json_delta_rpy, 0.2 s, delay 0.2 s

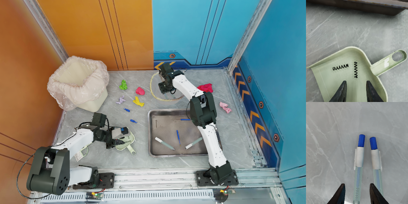R 531 -80 60, 38 14 -91, 36 -93 1, 37. L 199 175 45, 10 -60 -79, -98 -17 1, 30. Camera -120 -8 912, 55 1 -84, -2 -100 -2

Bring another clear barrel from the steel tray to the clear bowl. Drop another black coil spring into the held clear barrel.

{"right": {"position": {"x": -0.8, "y": 0.4, "z": 2.2}, "grip": 0.41}}
